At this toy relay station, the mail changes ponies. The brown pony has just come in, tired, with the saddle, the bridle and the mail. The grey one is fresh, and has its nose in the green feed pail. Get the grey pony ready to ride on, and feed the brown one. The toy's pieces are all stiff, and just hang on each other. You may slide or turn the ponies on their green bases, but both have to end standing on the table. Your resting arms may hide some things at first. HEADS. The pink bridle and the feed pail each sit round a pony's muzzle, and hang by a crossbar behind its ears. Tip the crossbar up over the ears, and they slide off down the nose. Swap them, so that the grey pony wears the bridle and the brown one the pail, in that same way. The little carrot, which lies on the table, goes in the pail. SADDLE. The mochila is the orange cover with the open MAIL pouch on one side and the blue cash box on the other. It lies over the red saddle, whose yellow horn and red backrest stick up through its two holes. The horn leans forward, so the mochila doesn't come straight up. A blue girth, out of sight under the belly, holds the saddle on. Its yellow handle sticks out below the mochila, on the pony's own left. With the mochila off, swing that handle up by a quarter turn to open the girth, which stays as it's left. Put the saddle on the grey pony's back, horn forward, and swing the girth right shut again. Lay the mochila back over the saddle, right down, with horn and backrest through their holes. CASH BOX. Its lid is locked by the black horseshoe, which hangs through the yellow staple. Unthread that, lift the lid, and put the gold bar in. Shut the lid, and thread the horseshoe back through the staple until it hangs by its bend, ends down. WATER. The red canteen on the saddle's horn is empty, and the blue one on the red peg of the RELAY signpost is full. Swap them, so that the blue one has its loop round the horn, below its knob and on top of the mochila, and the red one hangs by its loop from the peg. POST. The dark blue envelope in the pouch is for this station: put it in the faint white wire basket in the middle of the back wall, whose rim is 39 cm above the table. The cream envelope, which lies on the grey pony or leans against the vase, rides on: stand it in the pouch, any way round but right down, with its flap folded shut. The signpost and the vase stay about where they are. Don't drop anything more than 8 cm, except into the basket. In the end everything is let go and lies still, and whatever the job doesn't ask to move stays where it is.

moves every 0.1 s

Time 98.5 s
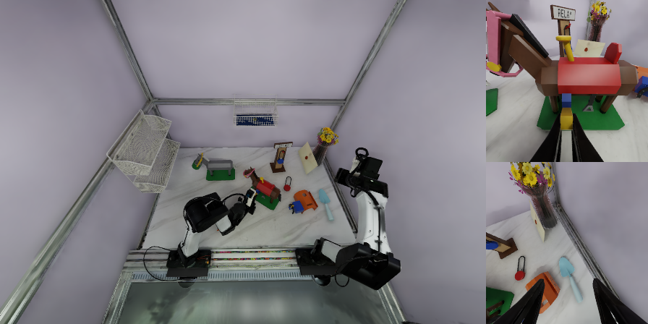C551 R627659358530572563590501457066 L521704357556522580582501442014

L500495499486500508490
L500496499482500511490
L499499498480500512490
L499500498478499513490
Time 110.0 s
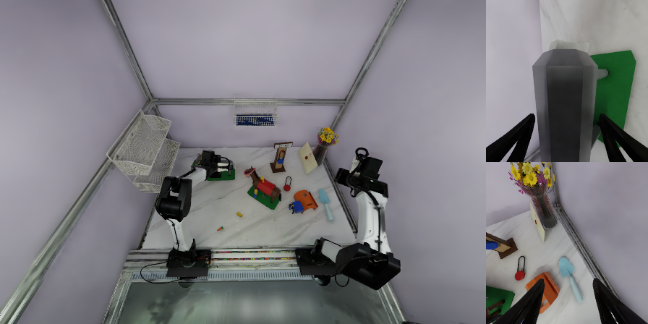C551 R627659358530572563590501457066 L467700407525568569502571429090

L501501503
L501501502
L501501502
L502501502
L503501501
L503501501
L503502501
L502501501
hold
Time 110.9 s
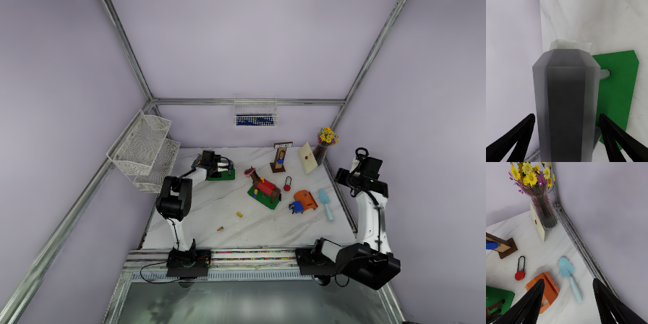C551 R627659358530572563590501457066 L467700408525568569502571429090

hold
L500499501501500500460
L500500500501500500460
L500500500501500500460
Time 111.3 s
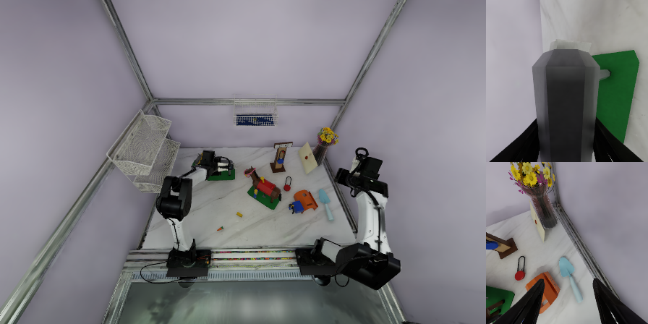C551 R627659358530572563590501457066 L467700408525568569502571429062

L500500500501500500460
L500500500501500500460
L500500500501500500460
hold
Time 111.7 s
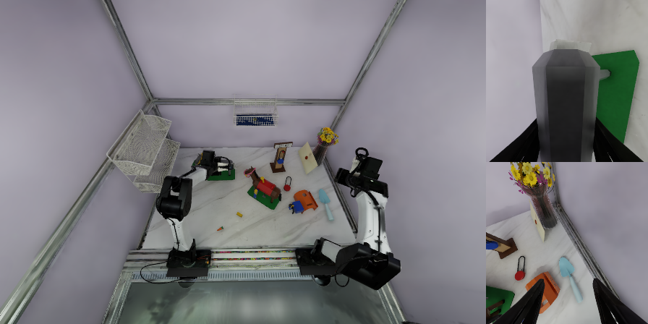C551 R627659358530572563590501457066 L467700408525568569502571430062

hold
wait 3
L500489500
L500479500
L502475493500495500490
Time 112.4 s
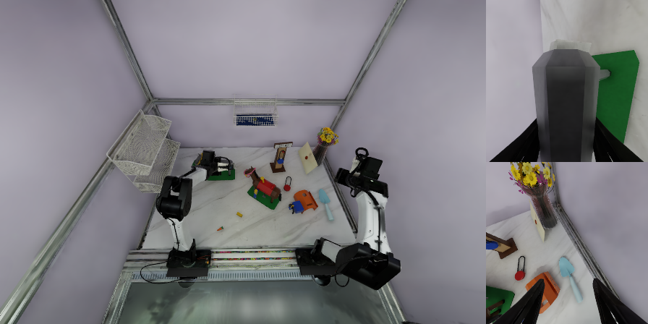C551 R627659358530572563590501457066 L467700408524568569502571430062

L505470485500490500490
L507470474500483500490
L509470465501479500490
L508471462502476500490
